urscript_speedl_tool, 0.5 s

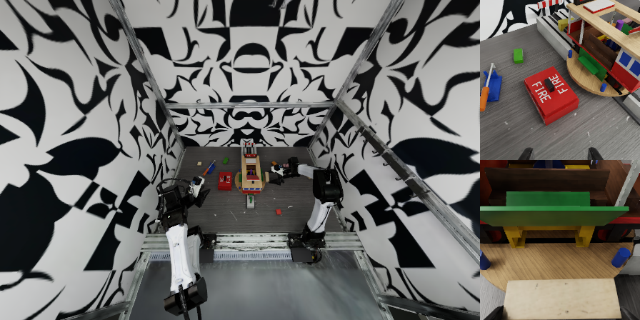R 214 814 496, -89 45 5, 3 -5 100, 74. L -180 663 326, 48 46 75, 84 0 -54, 36. Camera 904, 1 78 62, 100 -1 0

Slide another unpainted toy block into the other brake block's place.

speedl(in_tool([0.002, -0.001, 0.000, 0.00, 0.01, 0.00]), a=5) # right
rq_move(162) # right
speedl(in_tool([0.000, 0.000, 0.000, 0.00, 0.00, 0.00]), a=5) # left
rq_move(152) # left
